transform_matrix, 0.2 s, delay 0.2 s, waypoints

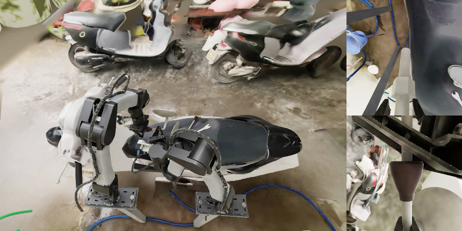R 292 56 1081, 98 15 -9, 4 32 95, 8. L 297 143 1021, -18 -8 -98, 97 -20 -16, 26. Camera -143 -36 1834, 57 3 -82, 6 -100 0
right matrix: -0.169 0.039 0.985 0.292 0.935 0.322 0.147 0.056 -0.311 0.946 -0.091 1.081; gripper: 0.008
left matrix: 0.183 0.967 -0.175 0.297 0.976 -0.200 -0.083 0.143 -0.116 -0.156 -0.981 1.021; gripper: 0.026

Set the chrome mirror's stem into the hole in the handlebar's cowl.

right matrix: -0.177 0.057 0.983 0.291 0.925 0.351 0.146 0.055 -0.337 0.935 -0.115 1.071; gripper: 0.000
left matrix: 0.184 0.968 -0.170 0.300 0.976 -0.201 -0.086 0.144 -0.118 -0.150 -0.982 1.023
